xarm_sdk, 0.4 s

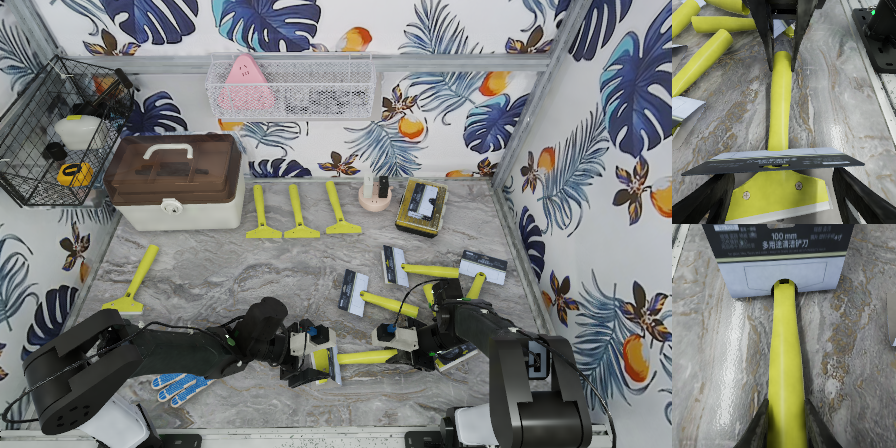R 183 -188 28, 0 67 -74, 100 0 0, 27. L 173 -40 48, 5 -82 -57, -100 -6 1, 77. Camera -128 -61 883, 62 -1 -78, -1 -100 0
right.set_servo_cartesian([183.1, -188.1, 28.3, 179.9, -42.2, 90.2])
right.set_gripper_position(248)
left.set_servo_cartesian([172.9, -40.1, 48.4, 179.3, -55.0, -86.0])
left.set_gripper_position(716)

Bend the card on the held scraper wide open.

right.set_servo_cartesian([184.0, -190.3, 26.7, 178.7, -40.9, 90.9])
right.set_gripper_position(0)
left.set_servo_cartesian([181.6, -80.7, 43.1, 179.0, -53.7, -84.4])
left.set_gripper_position(723)
